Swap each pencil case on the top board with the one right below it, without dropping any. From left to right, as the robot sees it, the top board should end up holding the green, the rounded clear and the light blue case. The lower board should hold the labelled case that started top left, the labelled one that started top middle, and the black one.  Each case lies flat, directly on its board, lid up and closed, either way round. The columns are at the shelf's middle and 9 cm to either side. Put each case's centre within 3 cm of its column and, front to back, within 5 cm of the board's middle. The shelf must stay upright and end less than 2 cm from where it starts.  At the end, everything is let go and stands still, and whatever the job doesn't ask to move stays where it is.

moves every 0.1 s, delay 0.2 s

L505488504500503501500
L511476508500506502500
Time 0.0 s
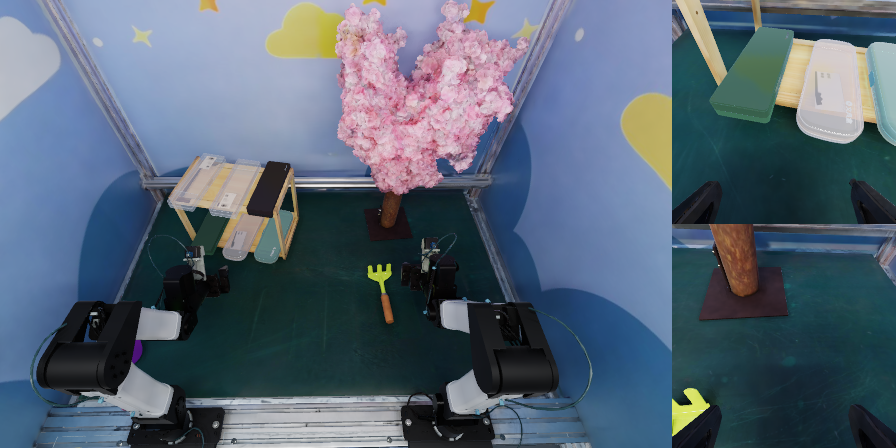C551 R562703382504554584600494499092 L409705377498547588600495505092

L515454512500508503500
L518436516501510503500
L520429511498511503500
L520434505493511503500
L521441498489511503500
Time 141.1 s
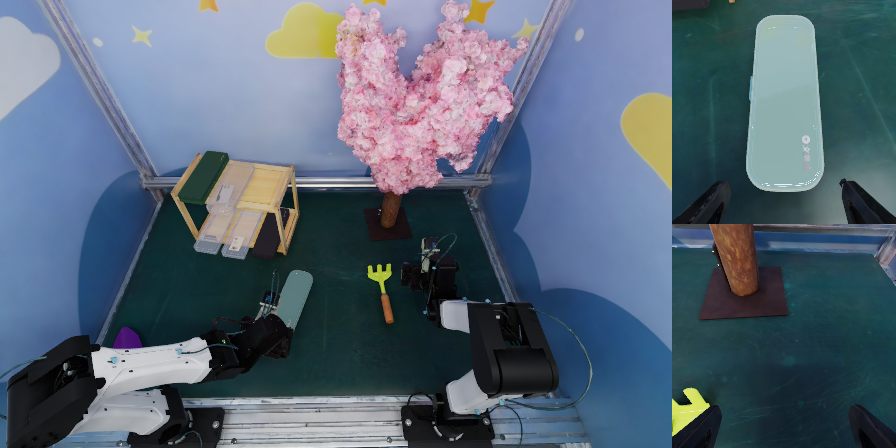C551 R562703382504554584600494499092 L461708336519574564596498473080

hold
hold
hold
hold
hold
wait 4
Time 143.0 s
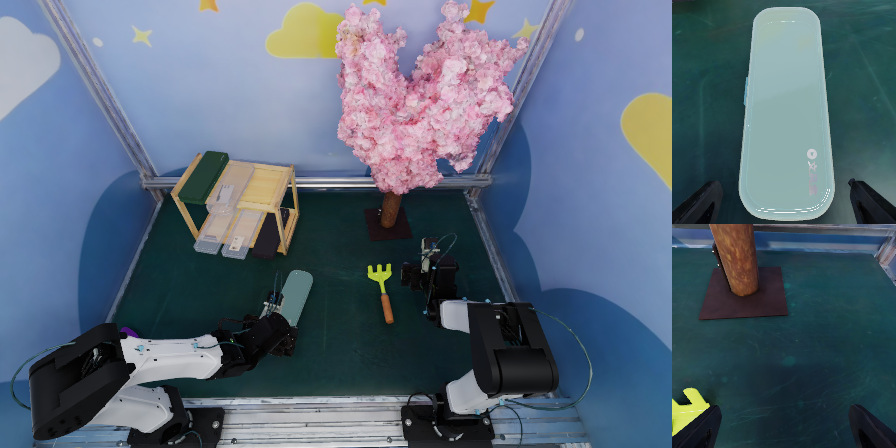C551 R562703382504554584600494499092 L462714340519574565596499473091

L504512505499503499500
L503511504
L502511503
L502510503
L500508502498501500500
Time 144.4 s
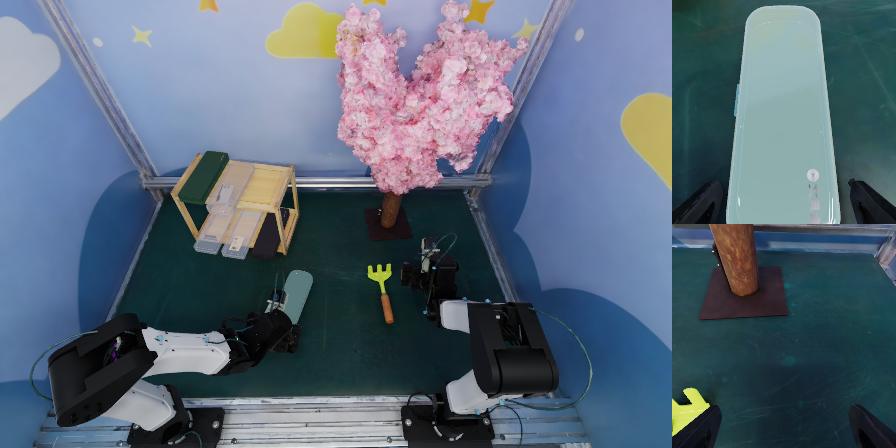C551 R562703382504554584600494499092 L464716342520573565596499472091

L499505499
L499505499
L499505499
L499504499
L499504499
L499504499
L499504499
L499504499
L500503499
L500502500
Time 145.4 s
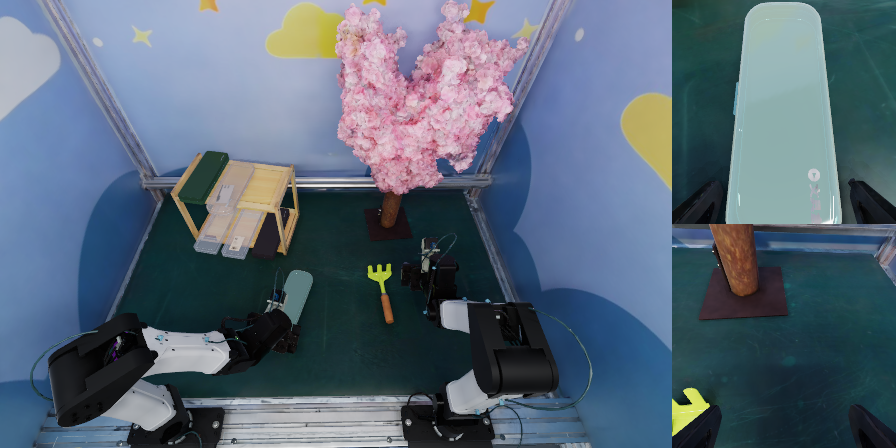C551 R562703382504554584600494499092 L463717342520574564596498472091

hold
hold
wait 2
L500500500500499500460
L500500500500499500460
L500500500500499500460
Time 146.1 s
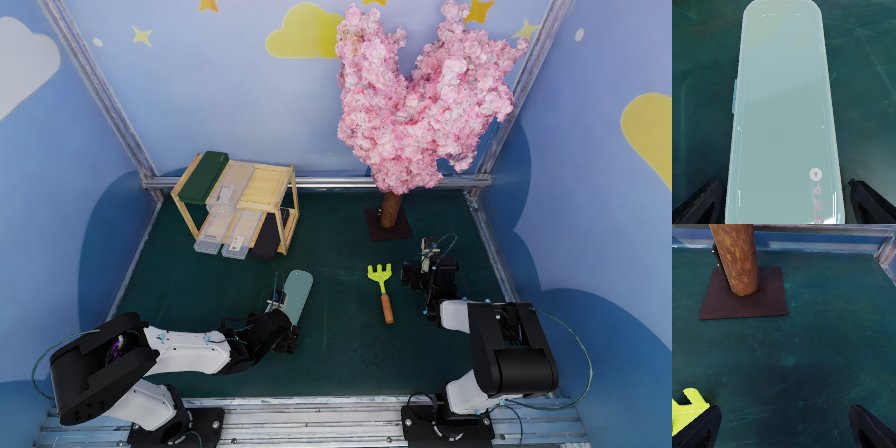C551 R562703382504554584600494499092 L463717342520574564596498472083

L500500500500500500460
L500500500500499500460
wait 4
L500490500
L501480500
L498466499499500501490
L497454499499500501490
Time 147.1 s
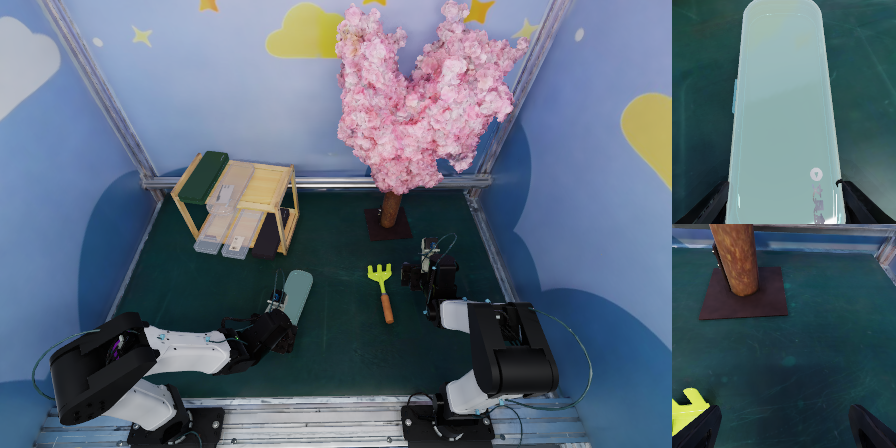C551 R562703382504554584600494499092 L463717342520575564596499472075

L494439501
L489432502499499500490
L481430501499498502490
L477431499499499503490
L474434497500499503490
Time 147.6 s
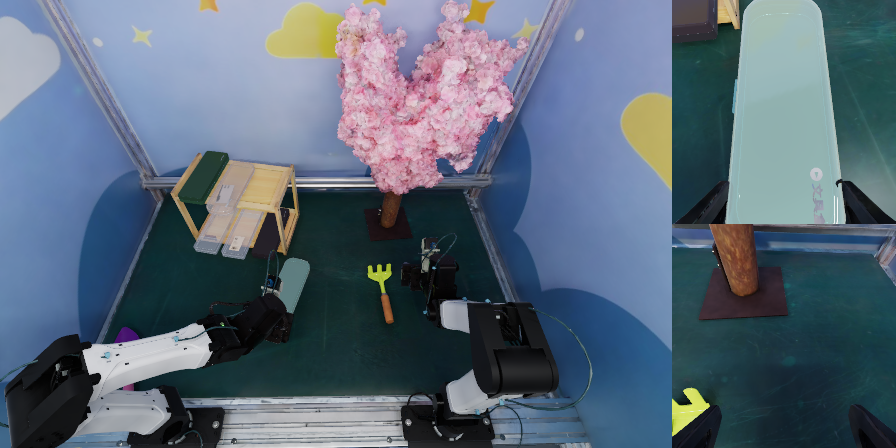C551 R562703382504554584600494499092 L462698343520575564596498473075

L472434496501499502490
L473433499503499501490
L475430502504500500490
L481434513505500500490
L486439522504501501490
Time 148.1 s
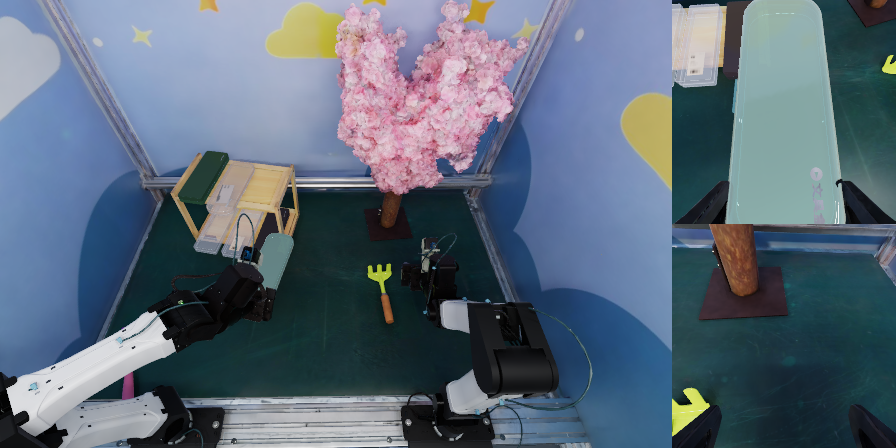C551 R562703382504554584600494499092 L452670345517573566598498478075

L492453530503501501490
L497466534
L499473534501503501490
L500476537501503500490
L501475540502503499490
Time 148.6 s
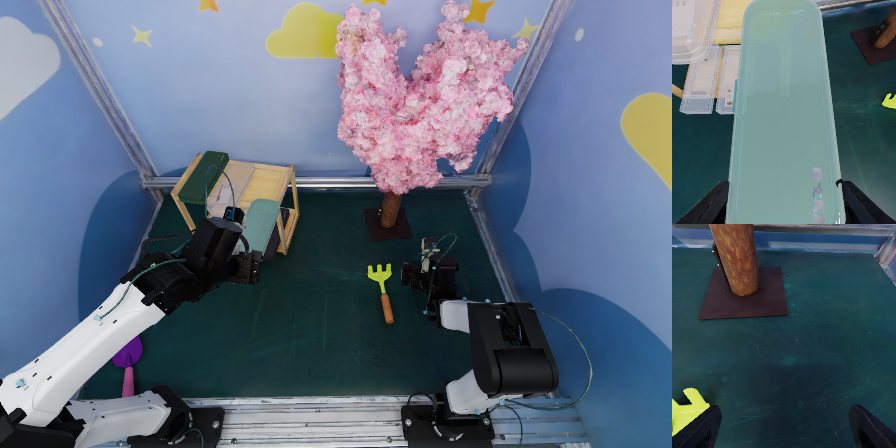C551 R562703382504554584600494499092 L448655358512573568598500482075

L501477542502503498490
L502480528503503498490
L503481528504503497490
L503480531506503497490
L503477543507502497490
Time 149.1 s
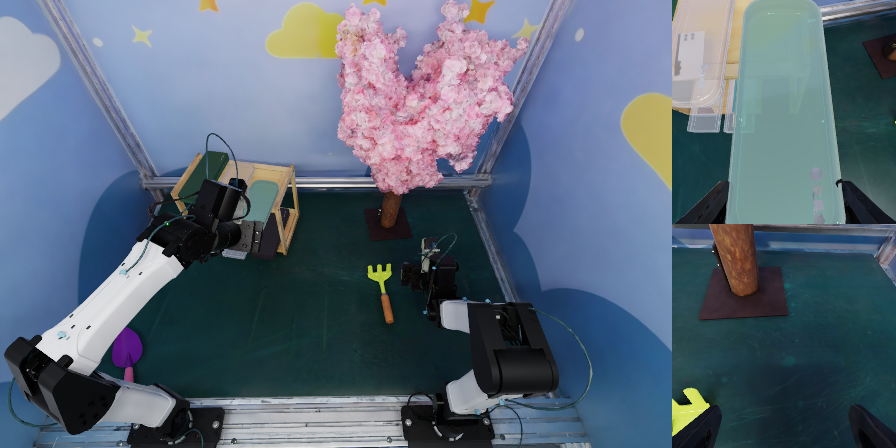C551 R562703382504554584600494499092 L446653372511575565598500482075

L503478537507502497490
L504478539509503496490
L503477541510503496490
L502475548511502496490
L504476540511502496490
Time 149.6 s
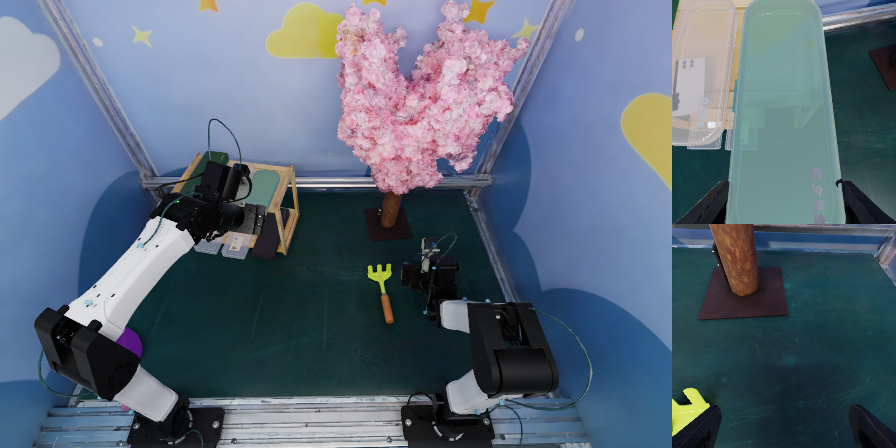C551 R562703382504554584600494499092 L445653384511576565599500483075

L505483538510502496490
L505489538509503496490
L505491542509502497490
L505499539507502497490
L506502531506502498490
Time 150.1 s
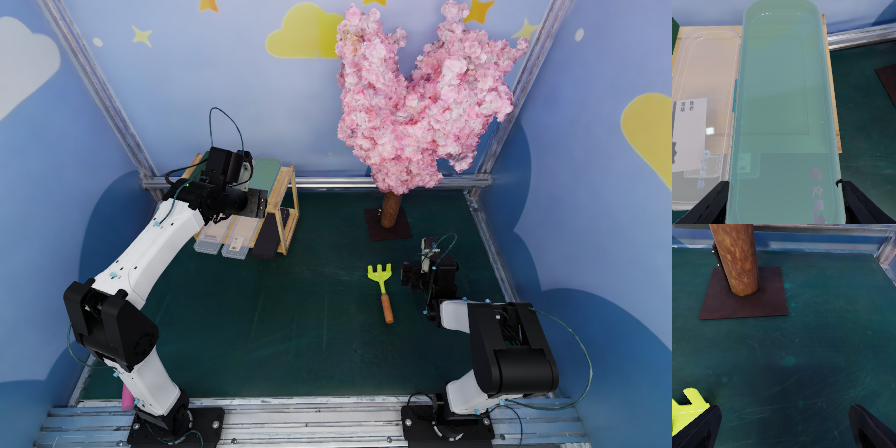C551 R562703382504554584600494499092 L445656400512574566599499483075

L506498524506502497490
L505495517506502497490
L504493513506502498490
L503496509504502498490
L503499508503502499490
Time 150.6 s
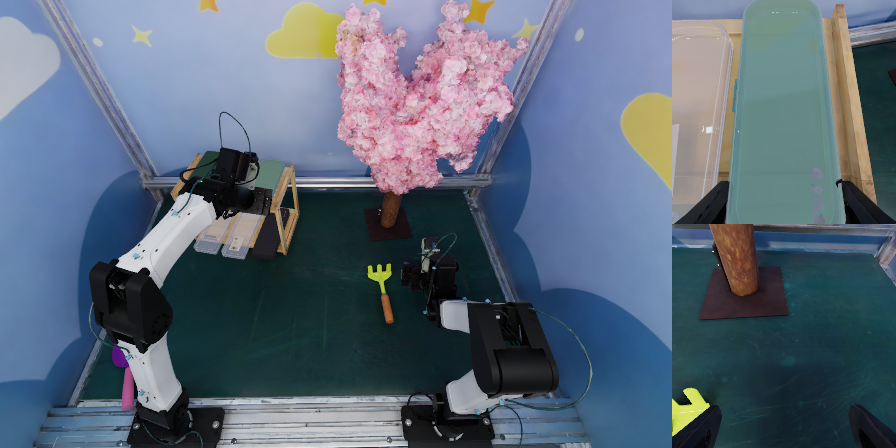C551 R562703382504554584600494499092 L445663406512575565599499483075

L502502506
L502504505501501499490
L501504504
L500499501
L500495499500500500490
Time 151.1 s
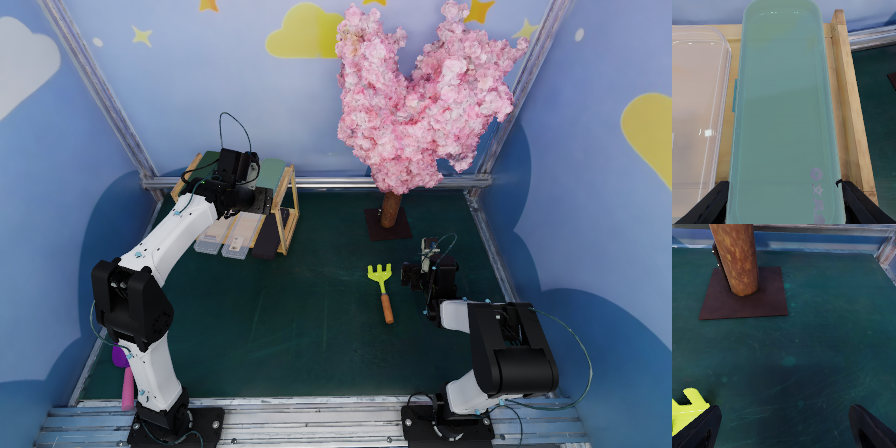C551 R562703382504554584600494499092 L446664408513574566599499483075

L500495499
L500495499
L500496499
L500496499
L500496500
L500496500
L500495500
L500496500
L501496500
L500495500
L500496500
L501496500
L500496500
L500496500501500500514
L501496500501500500510
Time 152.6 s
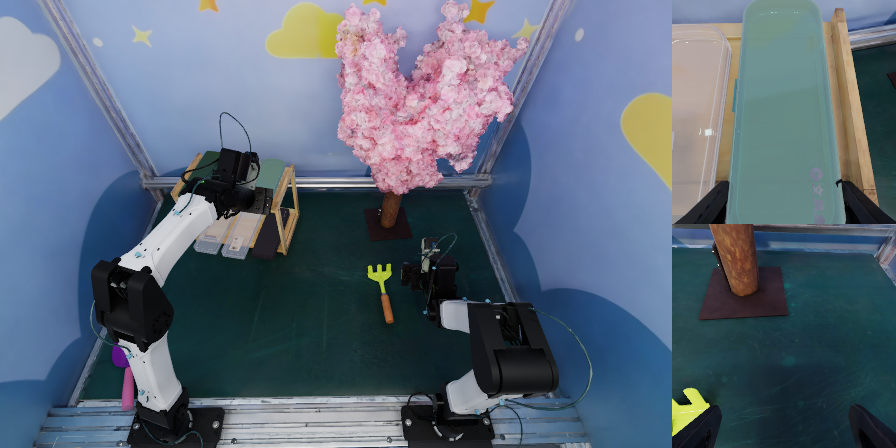C551 R562703382504554584600494499092 L446664408512575566599499483075

L501496500501500500508
L500496500
L501495500
L500495501
L500495501
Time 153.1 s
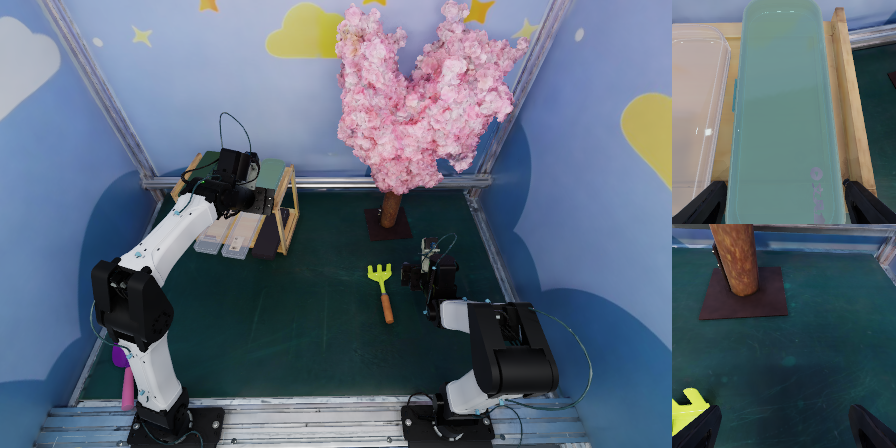C551 R562703382504554584600494499092 L446664407512575565599499483084

L500489495
L499483490
L498475486
L498467483503499499500
L497453478505499499500
L496443475506499499500
L496444476506499499500
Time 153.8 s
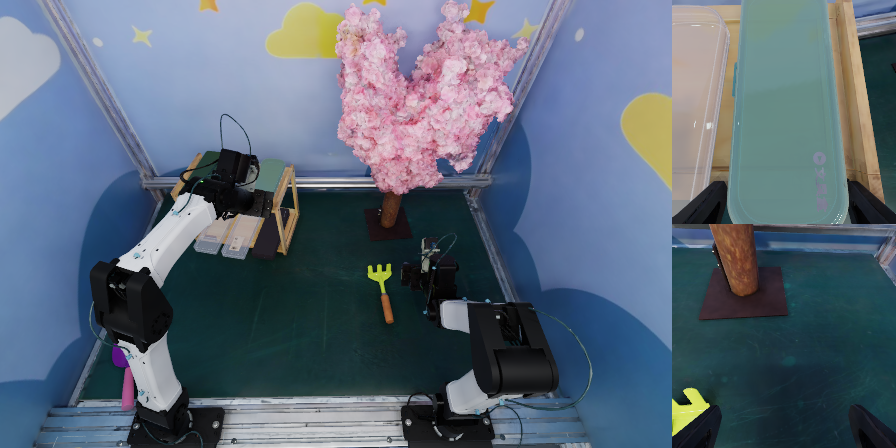C551 R562703382504554584600494499092 L444663404511577562599499483084

L497452478505499499500
L499471484
L500486490501501499500
L502492495
L502491496
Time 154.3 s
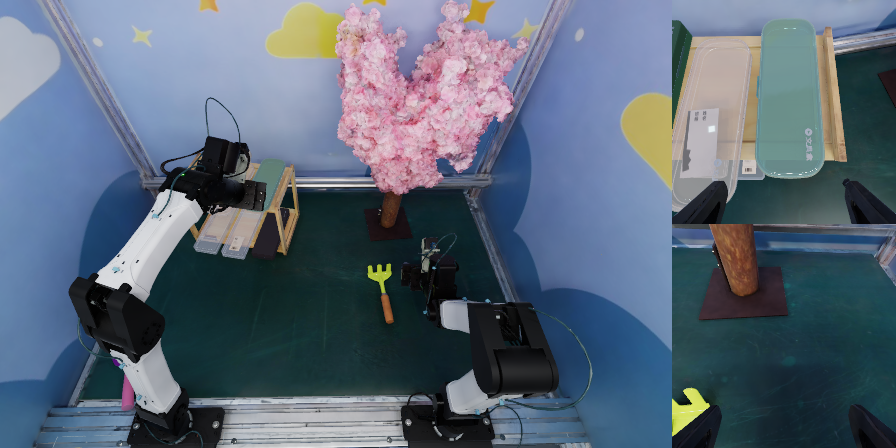C551 R562703382504554584600494499092 L443651399511575565599500484084

L503490496502501498500
L503490496502501498500
L504490496502502498500
L504490496502502498500
L504490496502502498500
L505491496502502498500
L504490496502501498500
L503490496
L503491497
L502490497
L502490497
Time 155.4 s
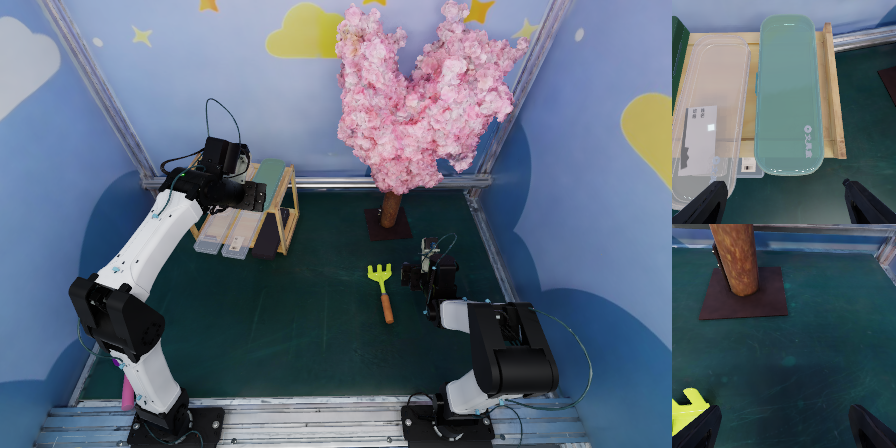C551 R562703382504554584600494499092 L443651399511576565599499484084

L502490497
L503490497503501499500
L502490497
L501491497
L501490497
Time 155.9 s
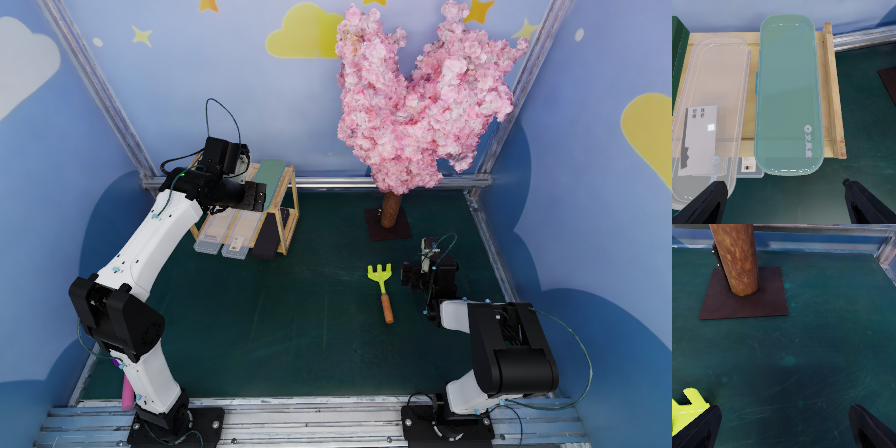C551 R562703382504554584600494499092 L443651399511576565599499484084

L501491497
L501491497
L501491497
L501491498
L501492498
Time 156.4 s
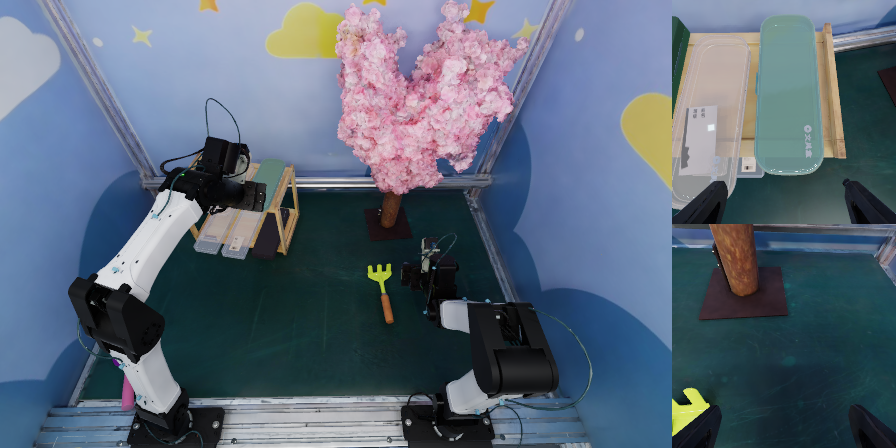C551 R562703382504554584600494499092 L443651399511575565599499484084

L501491498
done
